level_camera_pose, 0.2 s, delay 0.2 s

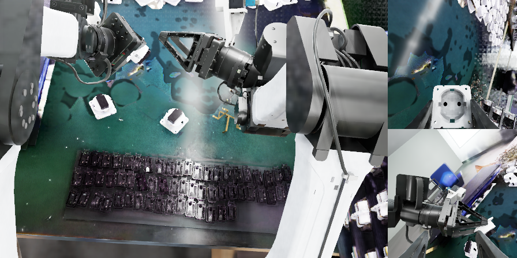R 31 498 457, -89 2 45, 34 68 65, 61. L -40 591 503, 50 69 52, 62 -71 33, 46. Camera 699, 12 86 49, 99 -13 0
R508624364411502545534568565061 L490648376550569552562429533046

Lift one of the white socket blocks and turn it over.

R505625366411501546535566566060 L489636374569556546532419549036
